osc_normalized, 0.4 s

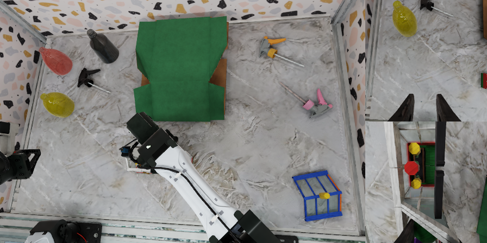R 239 -24 110, 0 22 -98, 100 -3 0, 34. L 232 325 227, 52 2 -85, 4 -100 0, 29. Camera 146 -210 844, 27 18 -95, 4 -98 -17

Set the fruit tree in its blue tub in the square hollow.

[0.002, -0.015, 0.046, 0.008, -0.005, 0.004, 0.03, -0.037, -0.236, -0.105, -0.006, -0.162, -0.020, 0.38]
